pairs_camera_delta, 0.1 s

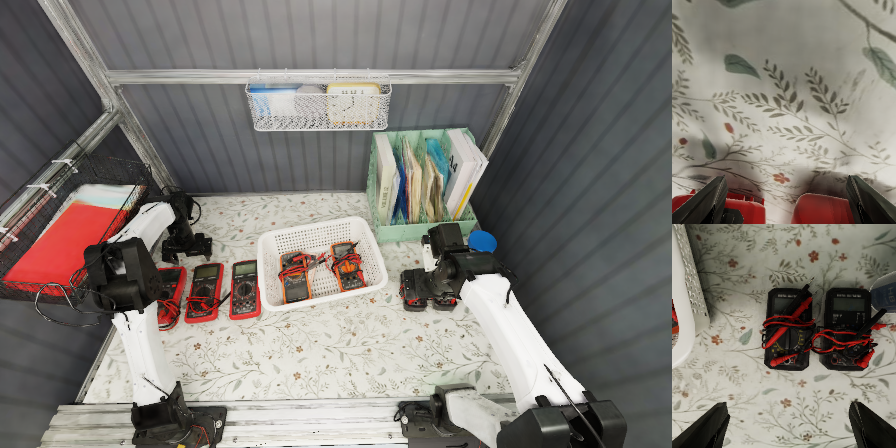R 229 162 706, 0 35 94, 100 -3 1, 85. L -466 116 899, -14 67 73, 95 -11 29, 84. Camera 798, 0 -63 -77

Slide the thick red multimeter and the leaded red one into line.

R: position x=+0 y=+0 z=+0 grip=+1 | L: position x=+0 y=-1 z=-1 rotation rx=+0.2 ry=+0.0 rz=+0.0 grip=+1
